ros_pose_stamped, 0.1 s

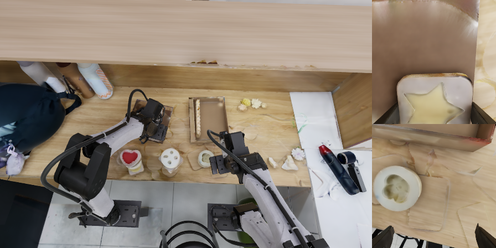R 208 -188 76, 27 7 -96, 26 -97 0, 92. L 347 111 20, 26 -6 -96, -22 -98 0, 77. Camera 20 -33 852, 41 1 -91, 3 -100 1
right_pose: {position: {x: 0.2085, y: -0.1881, z: 0.0757}, orientation: {x: -0.982, y: -0.127, z: -0.138, w: 0.019}}
right_gripper: {position: 0.0918}
left_pose: {position: {x: 0.3474, y: 0.1106, z: 0.0204}, orientation: {x: 0.985, y: -0.108, z: 0.133, w: 0.014}}
left_gripper: {position: 0.0767}

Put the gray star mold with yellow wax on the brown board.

right_pose: {position: {x: 0.2085, y: -0.1881, z: 0.0757}, orientation: {x: -0.982, y: -0.127, z: -0.137, w: 0.019}}
left_pose: {position: {x: 0.3476, y: 0.1106, z: 0.0205}, orientation: {x: 0.985, y: -0.108, z: 0.133, w: 0.014}}
left_gripper: {position: 0.0686}
